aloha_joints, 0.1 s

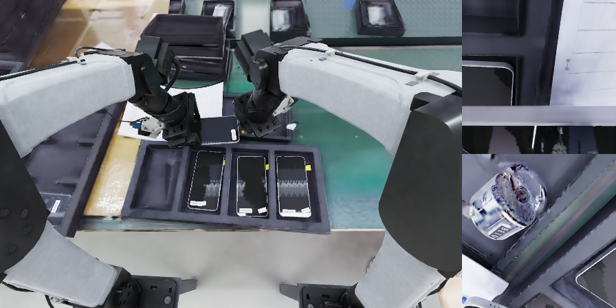R joints 28 112 88 -51 -7 84, 374 -13 94, 17 22 -96, -80 -54 -27, 11. L joints -8 103 74 -47 20 -107, 367 116 94, 18 -38 -91, 98 12 14, 76. Camera 50 2 551, 48 4 -88, 4 -100 -3
[-0.145, 1.792, 1.285, -0.812, 0.352, -1.861, 0.82, 0.481, 1.959, 1.544, -0.892, -0.116, 1.458, 0.12]

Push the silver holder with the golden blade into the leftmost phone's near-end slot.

[-0.145, 1.792, 1.285, -0.812, 0.352, -1.861, 0.65, 0.476, 1.963, 1.552, -0.904, -0.100, 1.450, 0.00]
